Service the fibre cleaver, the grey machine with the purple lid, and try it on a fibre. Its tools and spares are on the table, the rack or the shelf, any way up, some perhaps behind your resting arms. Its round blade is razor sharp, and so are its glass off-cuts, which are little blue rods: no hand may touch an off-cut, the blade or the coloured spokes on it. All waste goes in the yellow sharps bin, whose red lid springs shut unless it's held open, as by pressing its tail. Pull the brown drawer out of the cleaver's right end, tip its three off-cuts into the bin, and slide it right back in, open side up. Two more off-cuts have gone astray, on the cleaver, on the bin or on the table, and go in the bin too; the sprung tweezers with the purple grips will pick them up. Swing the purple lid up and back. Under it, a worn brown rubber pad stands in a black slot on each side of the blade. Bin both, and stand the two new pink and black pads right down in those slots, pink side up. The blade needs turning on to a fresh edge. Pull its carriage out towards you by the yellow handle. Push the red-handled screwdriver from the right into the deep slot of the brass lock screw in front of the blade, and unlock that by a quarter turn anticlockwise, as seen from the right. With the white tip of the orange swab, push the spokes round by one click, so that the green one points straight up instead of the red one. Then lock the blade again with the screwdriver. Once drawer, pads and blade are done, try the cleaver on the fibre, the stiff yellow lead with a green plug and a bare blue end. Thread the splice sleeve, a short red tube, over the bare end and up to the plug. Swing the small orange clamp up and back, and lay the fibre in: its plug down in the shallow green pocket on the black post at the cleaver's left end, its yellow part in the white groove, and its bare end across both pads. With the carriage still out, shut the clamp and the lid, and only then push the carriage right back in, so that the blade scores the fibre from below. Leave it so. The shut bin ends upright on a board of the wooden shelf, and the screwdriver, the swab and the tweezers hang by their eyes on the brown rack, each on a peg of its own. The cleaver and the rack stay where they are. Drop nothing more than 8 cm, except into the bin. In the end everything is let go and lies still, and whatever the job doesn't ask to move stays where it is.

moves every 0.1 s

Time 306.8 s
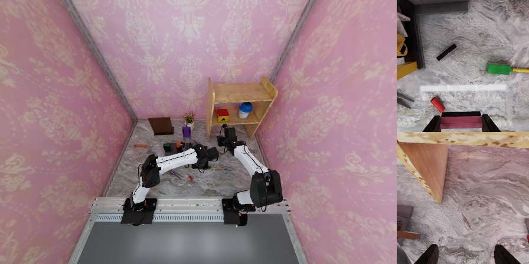C553 R542685374494571571599498511058 L499700329495598520600506495043

R481488512515498505500 L497480512502516497500
R479492513514498505480 L496479513502517496500
R478495512514498506480 L496478514502519496500
R475499512513498506489 L495478515502520496500
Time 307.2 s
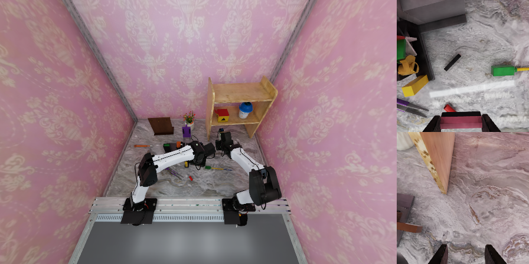C553 R537695371492573567599497515039 L495697334497598521598507480043

R473502511513498506480 L494477516502521496500
R472501513514498506480 L495478516502522496500
R472500513515498507489 L495479515502523496500
R471501515515498507487 L496480515502524496500
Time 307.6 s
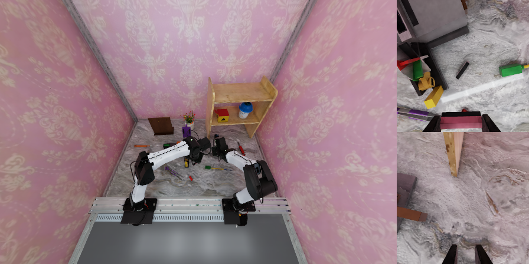C553 R532708367490577563598497519016 L491694340500598521592508462043

R471501518515499508487 L495481516502524496500
R471499520515499508494 L497481515502523496500
R475495527516500509500 L495481518502526496500
R477491533517501509500 L494480520502529496500
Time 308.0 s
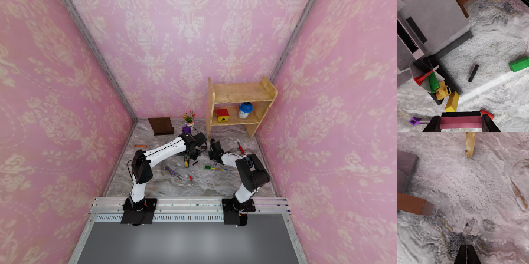C553 R527720366489579561598496522003 L486693345502598520582509444043

R481481534518501509500 L493480523503531495500
R483472530518501509500 L493479524504532495500
R484462528518501509500 L494479524504534494500
R485462526518501509500 L495480524504534494500
